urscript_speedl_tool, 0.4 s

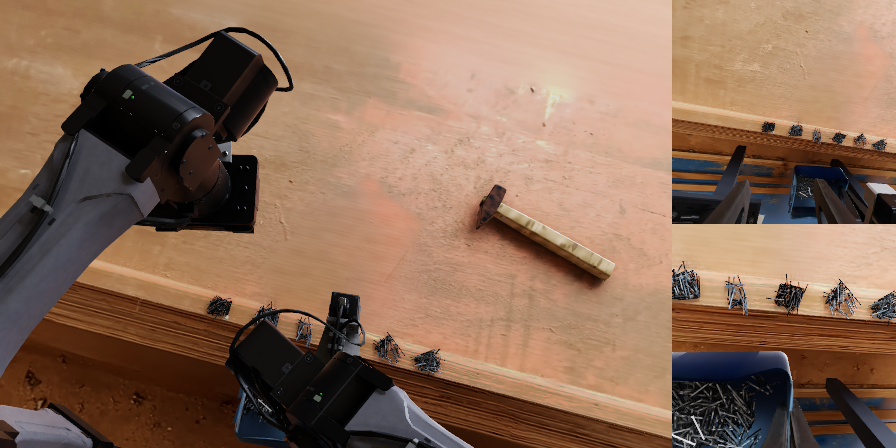R 60 792 143, 12 95 29, 99 -8 -15, 3. L -70 641 299, 10 98 19, 99 -10 -4, 47. Camera 872, 7 91 41, 100 -8 0

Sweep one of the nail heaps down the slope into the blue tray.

speedl(in_tool([-0.142, 0.007, 0.183, -0.04, 0.00, 0.02]), a=5) # right
rq_move(254) # right
speedl(in_tool([-0.085, 0.181, 0.153, 0.05, -0.38, -0.46]), a=5) # left
rq_move(195) # left
